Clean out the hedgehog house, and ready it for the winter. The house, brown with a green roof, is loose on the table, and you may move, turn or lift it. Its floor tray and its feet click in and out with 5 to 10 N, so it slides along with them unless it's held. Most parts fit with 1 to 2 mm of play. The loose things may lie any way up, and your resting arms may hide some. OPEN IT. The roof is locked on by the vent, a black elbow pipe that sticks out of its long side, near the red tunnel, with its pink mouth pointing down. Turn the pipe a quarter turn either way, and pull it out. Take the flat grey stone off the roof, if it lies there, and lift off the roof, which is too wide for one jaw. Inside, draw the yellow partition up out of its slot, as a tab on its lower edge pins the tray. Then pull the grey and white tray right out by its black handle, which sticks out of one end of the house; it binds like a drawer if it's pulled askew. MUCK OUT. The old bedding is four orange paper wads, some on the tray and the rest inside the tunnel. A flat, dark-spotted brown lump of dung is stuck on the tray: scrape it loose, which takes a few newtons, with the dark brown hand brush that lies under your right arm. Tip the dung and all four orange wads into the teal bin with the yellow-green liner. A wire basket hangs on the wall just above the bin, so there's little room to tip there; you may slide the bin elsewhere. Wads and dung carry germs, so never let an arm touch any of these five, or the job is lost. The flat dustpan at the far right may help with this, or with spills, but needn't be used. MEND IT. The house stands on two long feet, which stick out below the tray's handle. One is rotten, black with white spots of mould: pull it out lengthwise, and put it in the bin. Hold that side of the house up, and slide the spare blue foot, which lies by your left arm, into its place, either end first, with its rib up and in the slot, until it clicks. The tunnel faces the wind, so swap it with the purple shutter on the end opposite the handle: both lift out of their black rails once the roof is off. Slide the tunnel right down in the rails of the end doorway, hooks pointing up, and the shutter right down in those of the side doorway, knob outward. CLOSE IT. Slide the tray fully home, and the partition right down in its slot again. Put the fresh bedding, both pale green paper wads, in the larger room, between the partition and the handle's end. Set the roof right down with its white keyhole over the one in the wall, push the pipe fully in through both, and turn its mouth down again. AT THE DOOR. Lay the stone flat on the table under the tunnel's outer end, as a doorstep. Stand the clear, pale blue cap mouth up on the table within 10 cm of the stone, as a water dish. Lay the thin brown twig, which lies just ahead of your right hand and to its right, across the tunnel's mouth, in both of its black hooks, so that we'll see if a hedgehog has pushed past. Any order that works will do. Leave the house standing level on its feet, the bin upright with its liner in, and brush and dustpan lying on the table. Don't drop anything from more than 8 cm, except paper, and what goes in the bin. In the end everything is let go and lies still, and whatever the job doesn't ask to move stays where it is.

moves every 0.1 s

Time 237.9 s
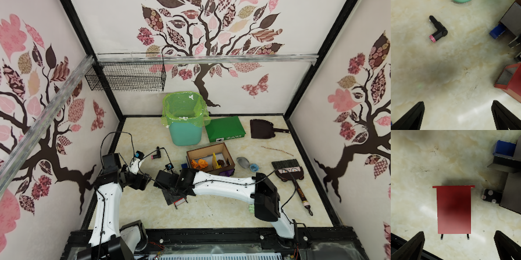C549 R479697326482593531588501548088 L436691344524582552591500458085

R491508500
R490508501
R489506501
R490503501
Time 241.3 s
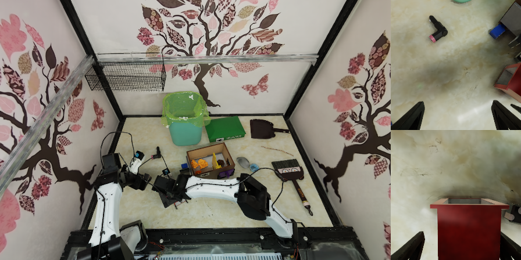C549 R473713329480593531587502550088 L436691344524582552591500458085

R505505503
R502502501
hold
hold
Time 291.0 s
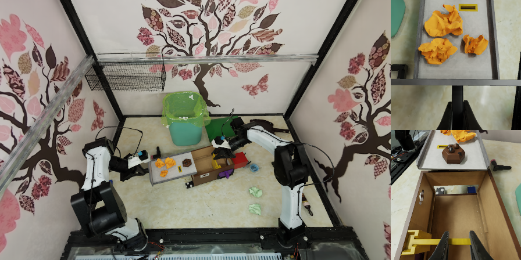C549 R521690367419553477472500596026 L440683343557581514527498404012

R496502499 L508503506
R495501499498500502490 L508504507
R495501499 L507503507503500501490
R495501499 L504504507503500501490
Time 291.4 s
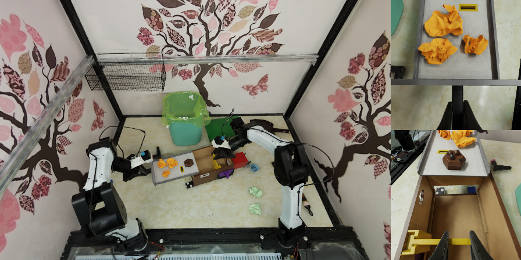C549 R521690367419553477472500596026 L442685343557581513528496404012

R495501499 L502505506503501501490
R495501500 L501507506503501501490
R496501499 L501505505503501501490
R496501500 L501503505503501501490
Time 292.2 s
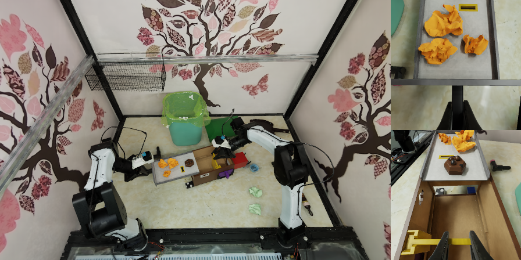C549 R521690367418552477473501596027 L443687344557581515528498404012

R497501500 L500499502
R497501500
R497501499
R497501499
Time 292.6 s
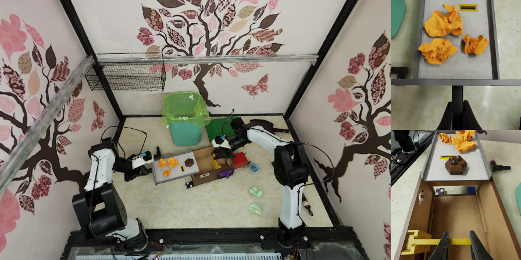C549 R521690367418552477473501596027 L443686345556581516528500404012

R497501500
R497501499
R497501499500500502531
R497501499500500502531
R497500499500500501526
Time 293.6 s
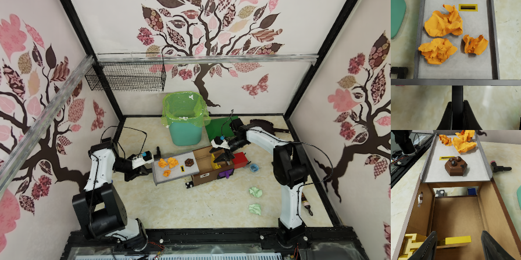C549 R520690367417551476473503596056 L443686345556581516528500404012

R518463501501505499500
R531456501501510499500
R543465496501516498500
R550475491500520497500
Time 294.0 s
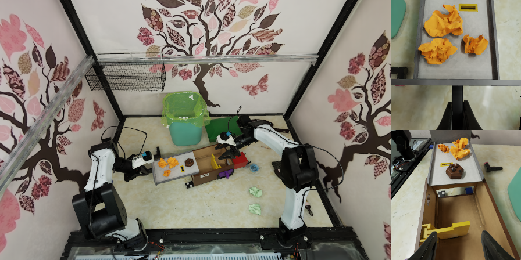C549 R528683366416551483483505598056 L443686345556581516528500404012

R539487491500517497500
R535496495501517497500
R536500497502519497500
R534500495502517497500
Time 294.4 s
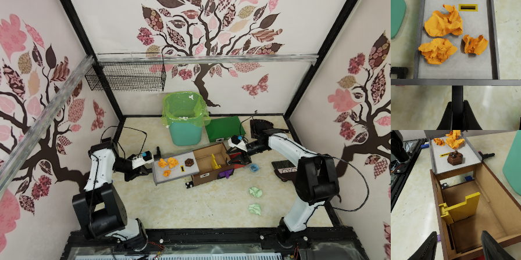C549 R539684360415553494500511599056 L443686345556581516528500404012

R537496497504519498500
R538496498506519498500
R535499495505517498500
R537499496505518497500
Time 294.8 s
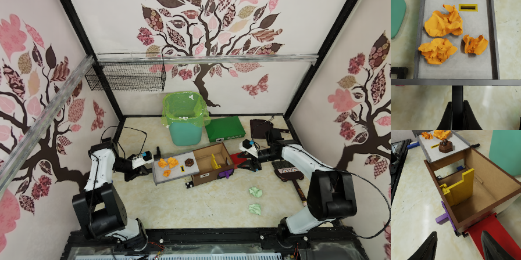C549 R550686356416554510519512598056 L443686345556581516528500404012

R539499496505518496500
R537500495504517496500
R540500495504518496500
R540502494504518496500
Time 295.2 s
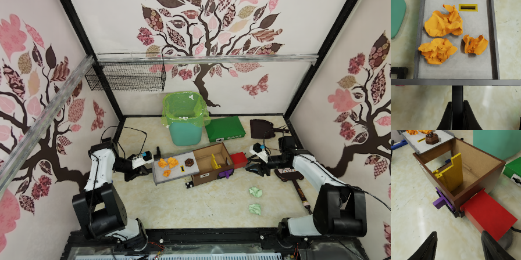C549 R562687353421556524536511593056 L443686345556581516528500404012

R539503493503517496500
R540503493503517495500
R541504491503517495500
R541506489502516495500
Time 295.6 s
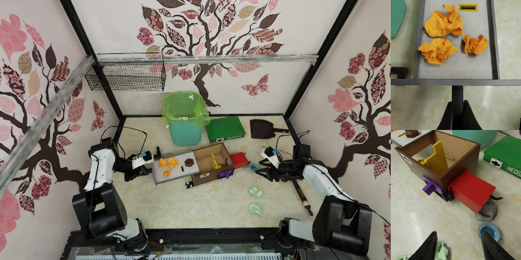C549 R574689350428557540554510584056 L443686345556581516528500404012

R541508486501516495500
R541509484501515495500
R538510483501514495500
R538509481500515495500
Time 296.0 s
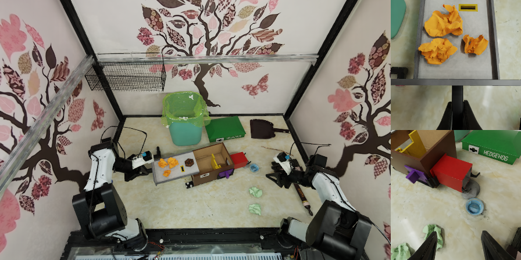C549 R587693346438558552569510572056 L443686345556581516528500404012

R538509481500515494500
R534508482500513495500
R534509482500514495500
R535510482500516495500
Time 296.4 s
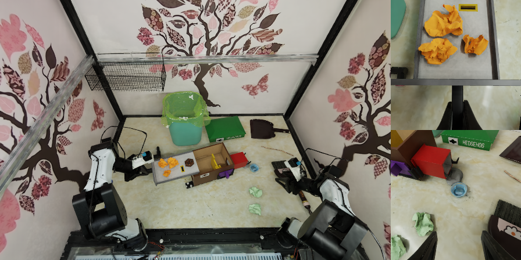C549 R599695341449560562581509558056 L443686345556581516528500404012

R528508484500513495500
R531507485499514494500
R534507485499516494500
R528507487499513495500
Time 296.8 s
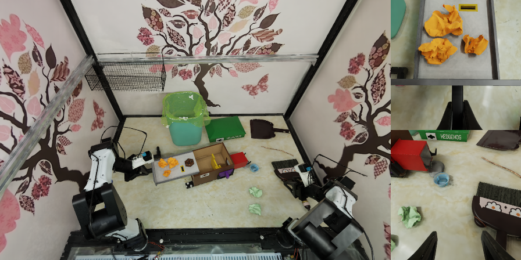C549 R609698337462561570591509541056 L443686345556581516528500404012

R530508486498515494500
R530507489499514493500
R530507489499514493500
R528507491499513493500
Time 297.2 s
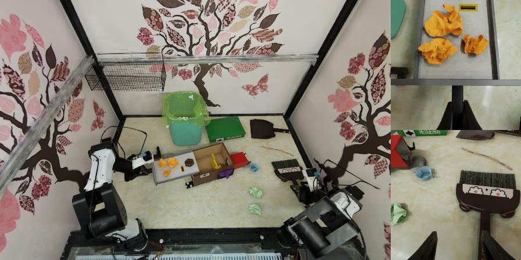C549 R617701333474563573596507528056 L443686345556581516528500404012

R525507493499512494500
R523507494499511495500
R522506495499510495500
R519505497499508495500
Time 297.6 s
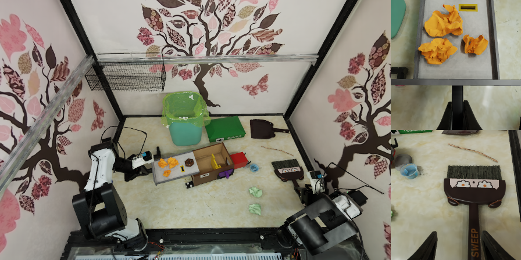C549 R622703332483564575598505519056 L443686345556581516528500404012

R515506498499507496500
R513507499498506496500
R512508500499506496500
R512508501499505496500
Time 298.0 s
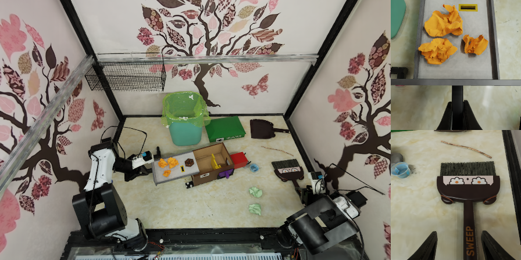C549 R624705332487564575599504514056 L443686345556581516528500404012

R511507501499505496500
R510503501499504496500
R509500501499503496500
R507499500500502496500
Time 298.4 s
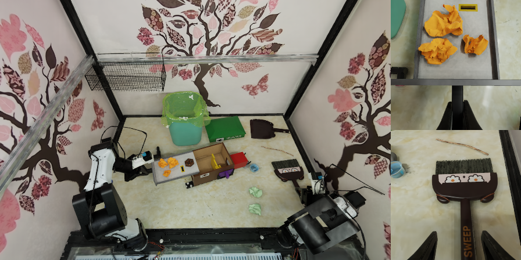C549 R625707332489565575599504511056 L443686345556581516528500404012

R506499500500501497500
R506499499500501497500
R505499499499501497500
R504499499
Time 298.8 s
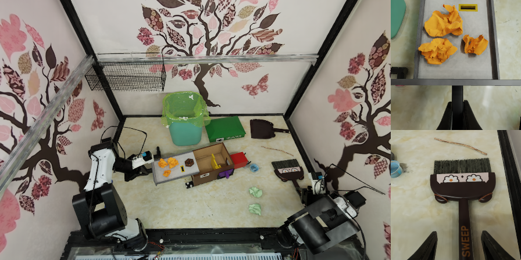C549 R626707332490565575599503511056 L443686345556581516528500404012

R503499500
R502498500
R502498500
hold
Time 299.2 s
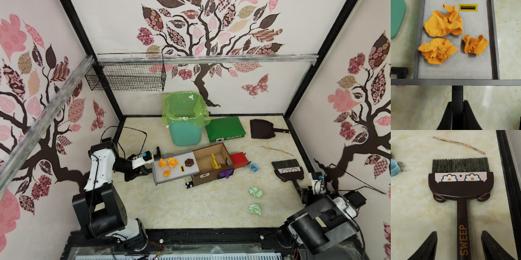C549 R626707332491566575599502510056 L443686345556581516528500404012

hold
hold
R504507509501498500500
R507515517501496500500
R506515516501496500500
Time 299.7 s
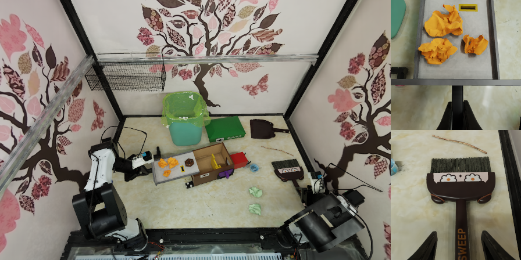C549 R627710334489566574599503512056 L443686345556581516528500404012

R507515516501497499500
R509513516502498497500
R507516516501497498500
R506516514
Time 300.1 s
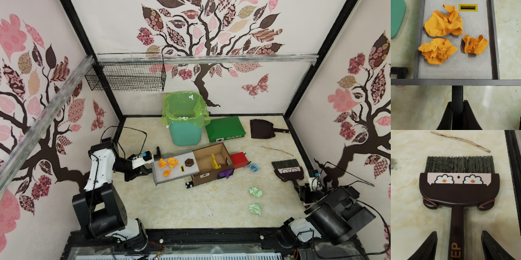C549 R629714339487566574599502516056 L443686345556581516528500404012

R505511511
R504509509
R502509507
R499511506
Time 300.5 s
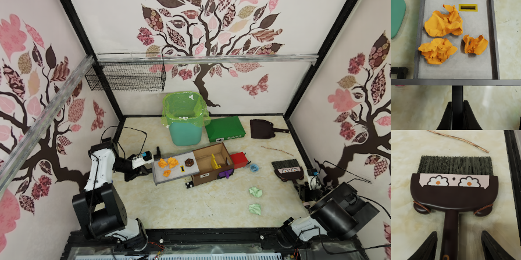C549 R630716341488565575599500516056 L443686345556581516528500404012

R497512505
R497513504
R498511503
R498509502
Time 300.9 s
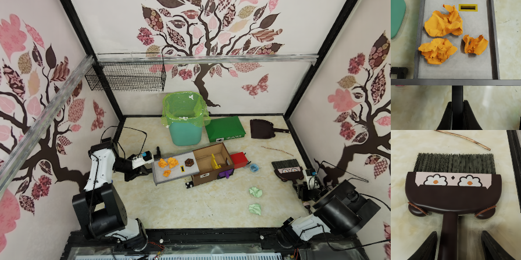C549 R630719342488565575599500516056 L443686345556581516528500404012

R497506501
R496505501
R496506500
R495506499
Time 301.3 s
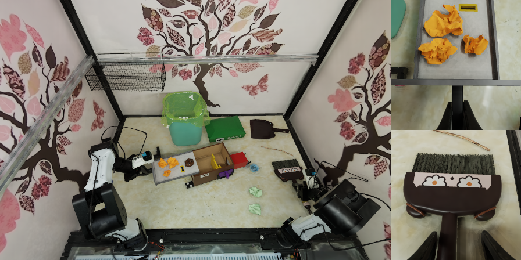C549 R630719343488565575599500516056 L443686345556581516528500404012

R496505499
R498503499
hold
hold
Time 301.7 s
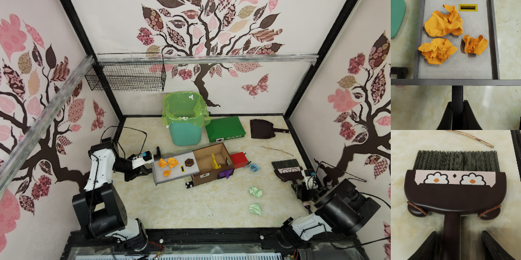C549 R629720343487565575599501516056 L443686345556581516528500404012

hold
hold
R500500500500499500460
R500500500500499500460
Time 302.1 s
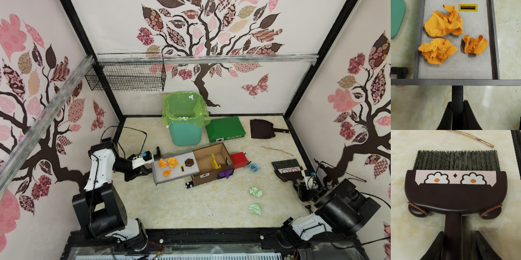C549 R629720343487565575599501516030 L443686345556581516528500404012

R500499500500499500462
R500499500500500500479
R500499500500500500480
R500499500500500500480
R500486501
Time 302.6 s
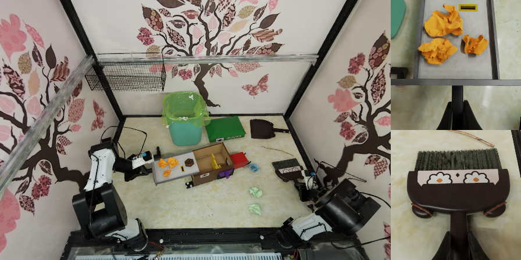C549 R629720342487565574599501516022 L443686345556581516528500404012

R500474502500499500490
R492456509500492498490
R486443518500486496490
R473445524499480495490
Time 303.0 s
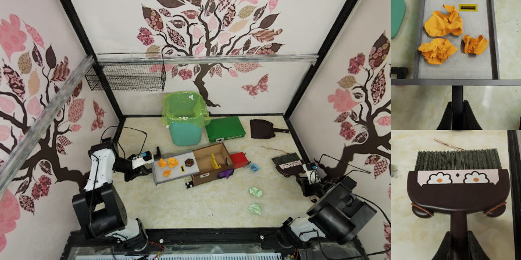C549 R628708347483566573597497525022 L443686345556581516528500404012

R464454522497477496490
R458464518495476497490
R459466517495476496490
R459464518496476495490
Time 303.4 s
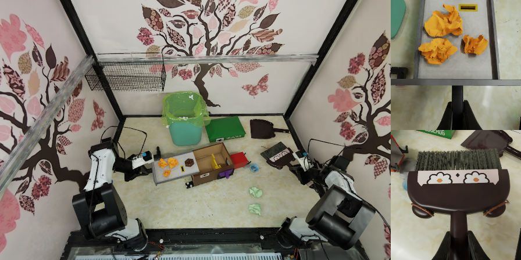C549 R615696355467569565586494550022 L443686345556581516528500404012

R459463519496476494490
R457463519495477494490
R455463518494477494490
R451464515495477493490
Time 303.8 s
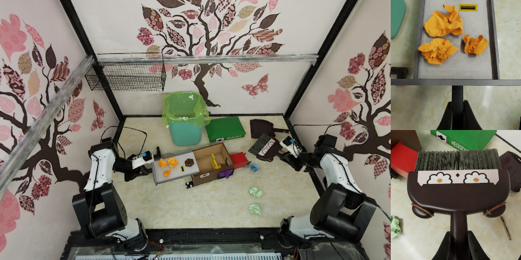C549 R601684364456573552569490572022 L443686345556581516528500404012

R449465513495478493490
R452471506495480494490
R457476502496482494490
R464481499497485495490
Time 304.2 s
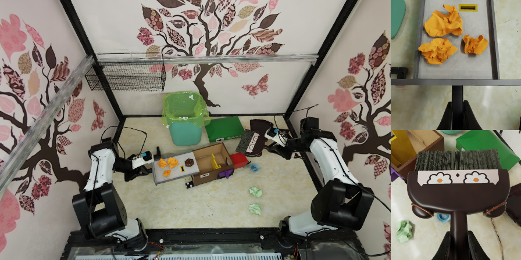C549 R585675368450577539549488587022 L443686345556581516528500404012

R464483497498485495490
R462483497499484495490
R463483497500485495490
R462483498501485495490
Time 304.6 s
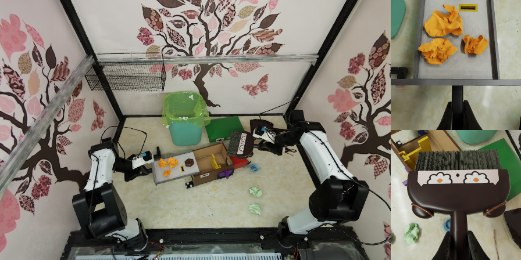C549 R572671368448580528532488594022 L443686345556581516528500404012

R462484498502485495490
R463484499502485496490
R462484501503485495490
R462484502504486494490
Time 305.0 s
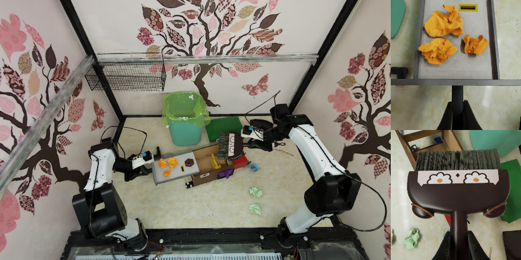C549 R559667368447582520514485598022 L443686345556581516528500404012

R460483503504486494490
R460484505505487493490
R461485508506488493490
R462486509506489492490
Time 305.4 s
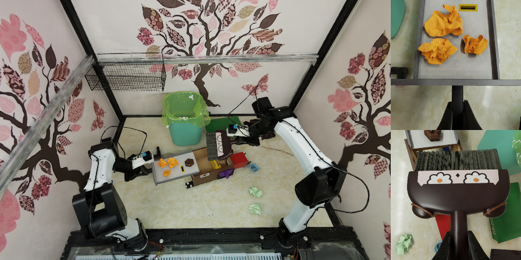C549 R545663370449585516497480598022 L443686345556581516528500404012

R474489506505493494490
R477492506505495495490
R481495505505496495490
R479495507505496495490
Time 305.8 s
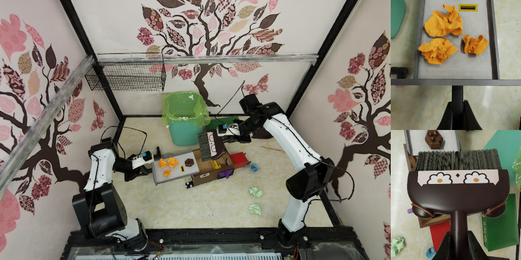C549 R537662372452587515489477597022 L443686345556581516528500404012

R478495506505496496490
R483495505505498497490
R489494505504499498490
R492495505504500498490
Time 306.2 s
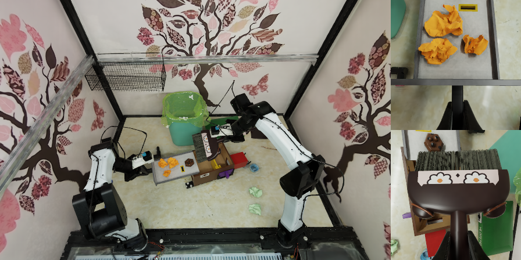C549 R530663373455588515482475595022 L443686345556581516528500404012

R493497506504500499490
R493499504504500499490
R492500504504500500490
R491502506504500500490
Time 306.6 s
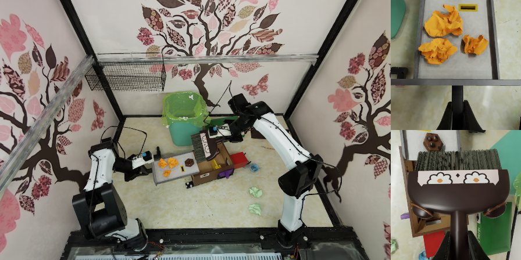C549 R529663373457589516481474595022 L443686345556581516528500404012

R492502506503500500490
R494501506
R495500506
R496498505503501501490
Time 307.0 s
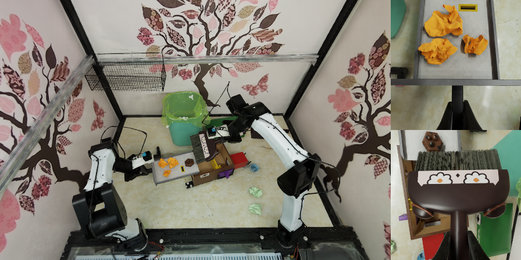C549 R528665373457589515480474595022 L443686345556581516528500404012

R496496505503501501490
R496496505503501501490
R497496504503501501490
R498496503
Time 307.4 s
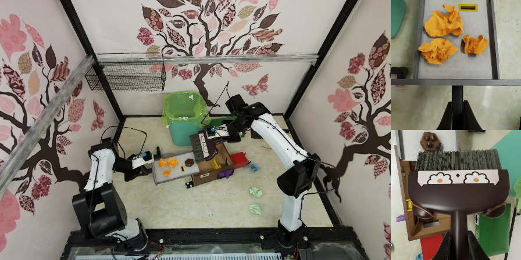C549 R527665374457589517480473594022 L443686345556581516528500404012

R499497502
R500498501
hold
R500499499
